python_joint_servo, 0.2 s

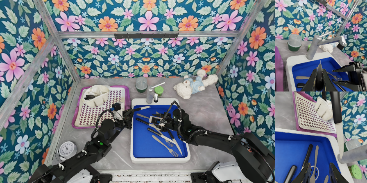R joints 37 81 34 25 -17 -44, 295 -21 141, 52 76 -39, 79 -26 55, 33. L joints -34 60 21 36 1 -22, 295 99 226, 81 -58 -6, -52 -77 37, 10. Camera -109 70 892, 63 0 -78, -1 -100 -1
right.servo_j([0.649, 1.420, 0.587, 0.434, -0.298, -0.773])
right.gripper.move(0.033)
left.servo_j([-0.599, 1.054, 0.373, 0.628, 0.016, -0.378])
left.gripper.move(0.010)

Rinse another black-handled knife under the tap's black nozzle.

right.servo_j([0.657, 1.489, 0.634, 0.388, -0.265, -0.666])
right.gripper.move(0.034)
left.servo_j([-0.528, 0.950, 0.480, 0.348, 0.038, -0.360])
left.gripper.move(0.000)
